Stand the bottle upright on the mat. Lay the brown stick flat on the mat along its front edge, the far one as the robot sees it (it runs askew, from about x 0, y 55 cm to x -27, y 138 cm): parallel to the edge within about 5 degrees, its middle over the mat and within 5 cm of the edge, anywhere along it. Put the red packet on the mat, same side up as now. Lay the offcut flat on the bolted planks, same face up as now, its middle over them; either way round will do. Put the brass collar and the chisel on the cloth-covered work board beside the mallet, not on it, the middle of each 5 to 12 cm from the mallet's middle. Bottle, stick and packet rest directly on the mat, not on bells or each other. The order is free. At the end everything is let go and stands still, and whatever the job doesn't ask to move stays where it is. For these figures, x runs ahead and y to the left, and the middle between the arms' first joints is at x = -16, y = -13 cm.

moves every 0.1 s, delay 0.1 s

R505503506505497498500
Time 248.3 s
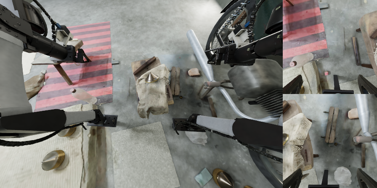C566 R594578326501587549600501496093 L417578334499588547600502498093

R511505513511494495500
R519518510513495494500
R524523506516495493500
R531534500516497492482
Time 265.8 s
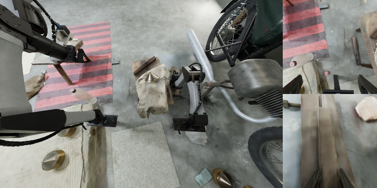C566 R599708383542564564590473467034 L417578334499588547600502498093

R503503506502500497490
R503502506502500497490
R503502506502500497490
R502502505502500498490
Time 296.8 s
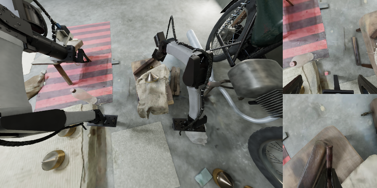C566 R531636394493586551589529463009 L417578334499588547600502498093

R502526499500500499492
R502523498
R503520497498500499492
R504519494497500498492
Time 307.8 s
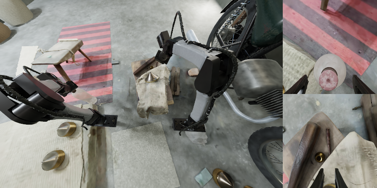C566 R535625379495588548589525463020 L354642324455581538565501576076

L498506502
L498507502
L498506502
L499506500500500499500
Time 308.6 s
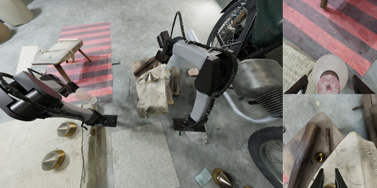C566 R535625379495588548589525463020 L354646324456582537565501576076

L501504499499499499486
L500501499499499499493
hold
hold
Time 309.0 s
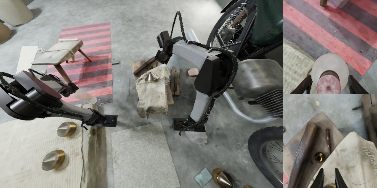C566 R535625379495588548589525463020 L354647324457583536565501576062

hold
L500501499500499499487
L500501499500499499487
L500500499500499500492
hold
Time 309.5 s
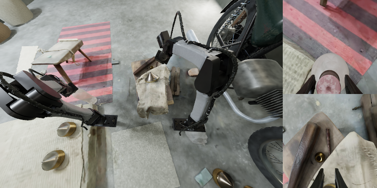C566 R535625379495588548589525463020 L354647324457583536565501576050

hold
hold
L500500500500499500460
L500500500500500500460
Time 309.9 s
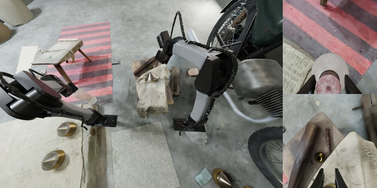C566 R535625379495588548589525463020 L354647324457583536564500576033

L500500500500500500468
L500500500500500500468
L500500500500500500468
hold
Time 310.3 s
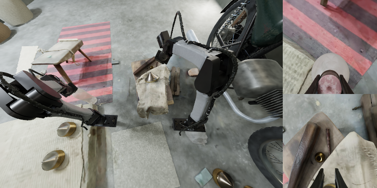C566 R535625379495588548589525463020 L354647324457583536564500577033

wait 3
L491485508504500505490
L481470516509500511490
L484459515509500510490
L486449515510499509490
L484437518513498508490
L482426523516498509490
L474414532519498511490
L468406536521498513490
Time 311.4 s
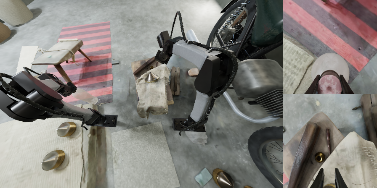C566 R535625379495588548589525463020 L355643323462586533562497579033

L462399536522498514490
L459394534522498515490
L457392525519498516490
L458395516516498516490
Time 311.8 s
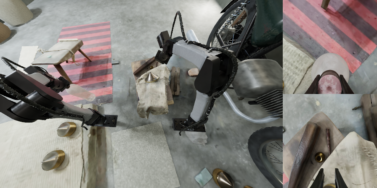C566 R535625379495588548589525463020 L349629327460584537558492581033

L457399504512498515490
L456402495509499515490
L451407485507499516490
L446410478506499518490
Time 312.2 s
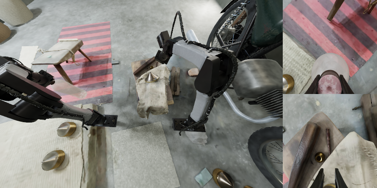C566 R535625379495588548589525463020 L338611322456583534553493584033

L443416470506497518490
L442420465505496519490
L443425460506496520490
L446428458505496520490
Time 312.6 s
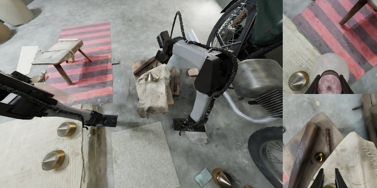C566 R535625379495588548589525463020 L323601307452584526544497590033

L447431456506496521490
L448431455506496522490
L449432453506497523490
L450432451505497524490
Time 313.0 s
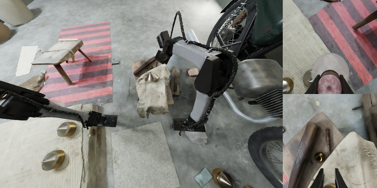C566 R535625379495588548589525463020 L310597286449584519532498595033

L452434449504497525490
L455436447503497525490
L460440445502498524490
L463442443500498524490
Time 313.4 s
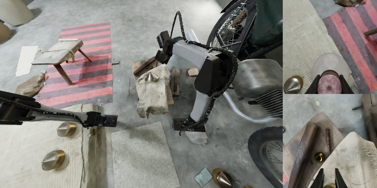C566 R535625379495588548589525463020 L300596265446583513521498598033

L468447442499499523490
L472450441498499523490
L470448439496499526490
L466443437494500529490
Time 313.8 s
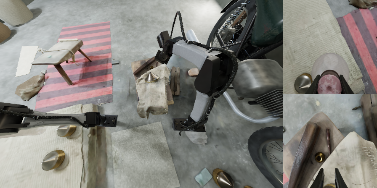C566 R535625379495588548589525463020 L297600242445583507511499599033

L459441443492501534490
L453437449489502539490
L458447470490504536490
L464458488493506531490
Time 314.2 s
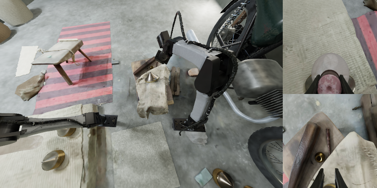C566 R535625379495588548589525463020 L293605222440580499503503600033

L471461501495507526490
L476455508496508523490
L479449506496505522490
L479447501495502521490
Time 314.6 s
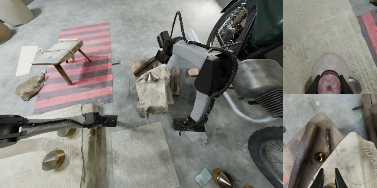C566 R535625379495588548589525463020 L294616221444583501503501600033

L483460500496501516490
L486473501497501511490
L492489502499501506490
L498505503500500500490
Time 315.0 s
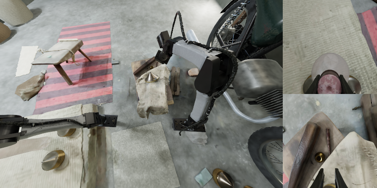C566 R535625379495588548589525463020 L295618221445583501502500600033

L498505503
L498504503
L498504503
L498504503
L499504503
L499504503
L499504503
L499503502
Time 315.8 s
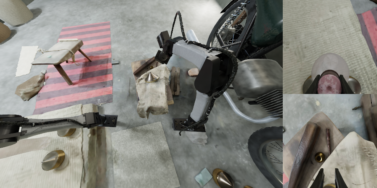C566 R535625379495588548589525463020 L295618221444583501502500600033

L499503501
L499504501
L499503501501501500538
L499503501501501500538
L499503501501501500531
L498500501
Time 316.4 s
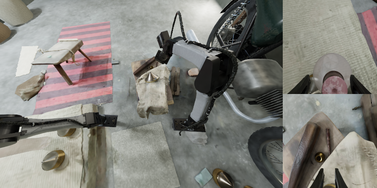C566 R535625379495588548589525463020 L295619222445583501502500600069

L498499501
L498499501
hold
L501494501
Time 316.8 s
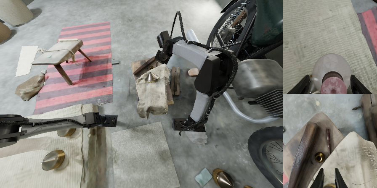C566 R535625379495588548589525463020 L295619222445583501502500600069

L503489501
L508479501
L513471502
L529464510499504498500
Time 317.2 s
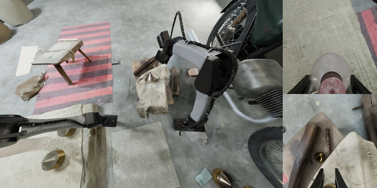C566 R535625379495588548589525463020 L295620222446584503503498600069

L545457517499508496500
L564459529498512495494
L579469538499515493494
L583486545499515490493
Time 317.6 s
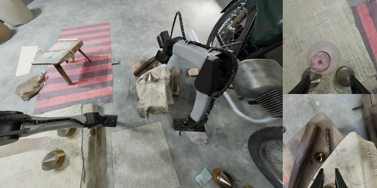C566 R535625379495588548589525463020 L310612229451587507511498599064

L578498548500515490500
L572507551500515490500
L569512554500516490500
L566513554499516491500
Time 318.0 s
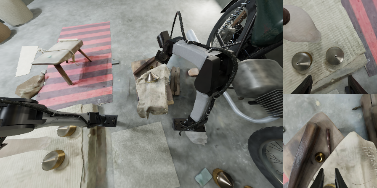C566 R535625379495588548589525463020 L333615244464592514524495597061

L564514553499516491500
L564517551499515490500
L563519549499513490500
L563522546499511489500
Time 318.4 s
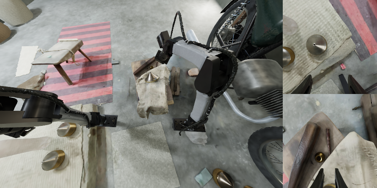C566 R535625379495588548589525463020 L352623263476595521541490591061

L562523545499509489500
L559524544499509490500
L556525545500510492500
L551525546502511495500
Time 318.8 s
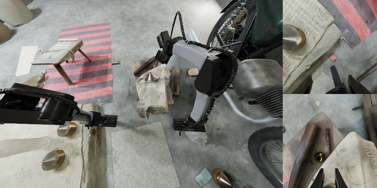C566 R535625379495588548589525463020 L371632280491597524554484583061

L546525549504511497500
L548526551506512495500
L552527554508512493500
L556528552508512491500
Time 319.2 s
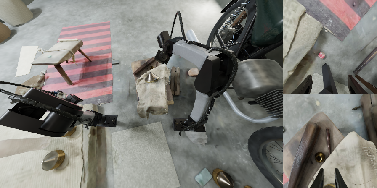C566 R535625379495588548589525463020 L388643297504596527568477570061

L557529551508512490500
L558531548507512489500
L559534547506512488500
L562535544505512488500
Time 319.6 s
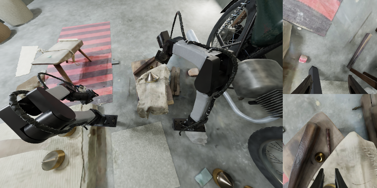C566 R535625379495588548589525463020 L409655311522594528577466553061

L563534543506512489500
L564534540505512489500
L564534538504512488500
L564535535502512488500
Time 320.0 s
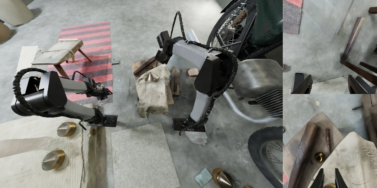C566 R535625379495588548589525463020 L432669320538590520582457538061

L565534534501512489500
L565531537502512490500
L566530536502511491500
L565531532500511491500
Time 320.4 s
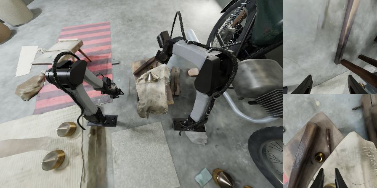C566 R535625379495588548589525463020 L453683328549587508583450525061

L565533528499510492500
L559532524499509493500
L554530521499507495500
L540527513498505497500
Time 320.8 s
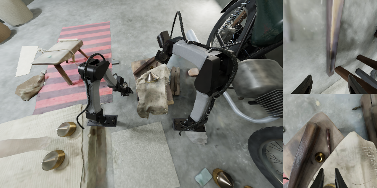C566 R535625379495588548589525463020 L474696336555583500583445514061

L531525507498503498500
L514522498497502501500
L504519493497502504500
L498511495498501504500
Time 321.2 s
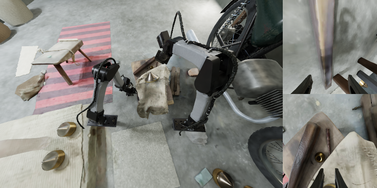C566 R535625379495588548589525463020 L481704337556583497583445511061

L498505498499500504500
L498502500500500503500
L498502500500500503500
L498501500
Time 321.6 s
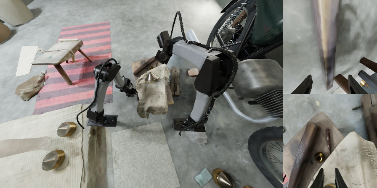C566 R535625379495588548589525463020 L481705336555583496583445511061

L498501500
L498501500
hold
hold
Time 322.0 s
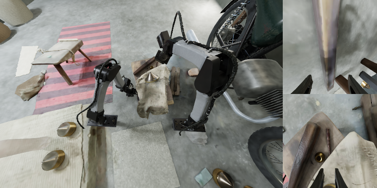C566 R535625379495588548589525463020 L481706337554584497584447511061

L499500498
hold
hold
hold
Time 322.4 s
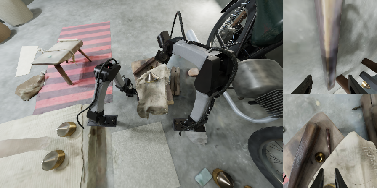C566 R535625379495588548589525463020 L480706336553585496585448511061

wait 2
L500502500499499501500
L500505499498499503500
L500508498497499504500
L499508497497499504500
L498510496496498504500
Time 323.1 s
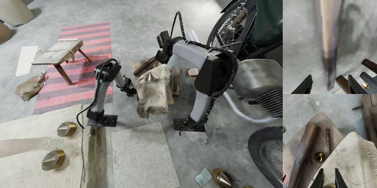C566 R535625379495588548589525463020 L481706337551586496586449511061

L499511495496498504500
L500511497497498503500
L501511498
L501511498
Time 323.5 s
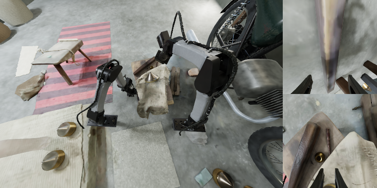C566 R535625379495588548589525463020 L482708337549587495587452513061

L501511499
L502511499500499501500
L503511500
L503510501
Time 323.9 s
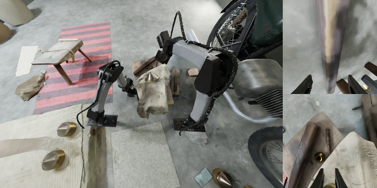C566 R535625379495588548589525463020 L483711336548587494587453514061

L504510503502499500500
L504509504
L503509503
L504509503
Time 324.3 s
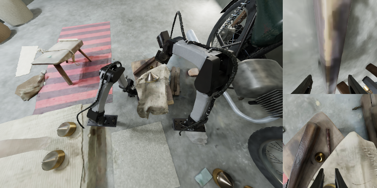C566 R535625379495588548589525463020 L484713337548587495587453513061

L504510503502499499500
L504509503
L503510502
L504510502
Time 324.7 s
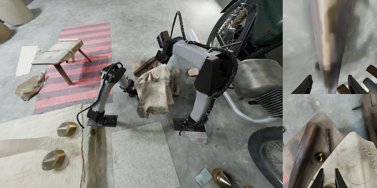C566 R535625379495588548589525463020 L485715337549587496587452513061

L503509503
L503508500501500499490
L503507496500501499490
L503507494499502499495
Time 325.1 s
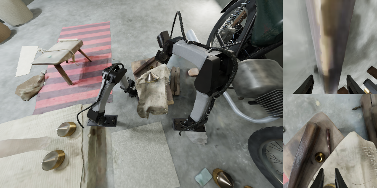C566 R535625379495588548589525463020 L486716338549587496587452512052

L504507493499502498500
L503506495
L501504496
L501503497
